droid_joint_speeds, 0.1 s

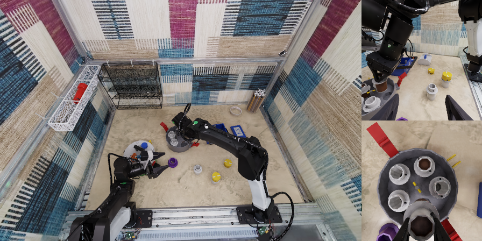R joints 47 120 106 -48 15 28, 387 41 128, 48 15 -86, 27 -96 -2, 30. L joints -3 54 8 48 69 0, 207 137 195, 31 -95 0, -95 -31 0, 63. Camera -113 60 882, 63 -1 -78, -3 -100 -1

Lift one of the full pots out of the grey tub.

[0.28, -0.64, -0.22, -0.53, -0.05, -0.12, 0.84, 0.00, 0.00, 0.00, 0.00, 0.00, 0.00, 0.31]
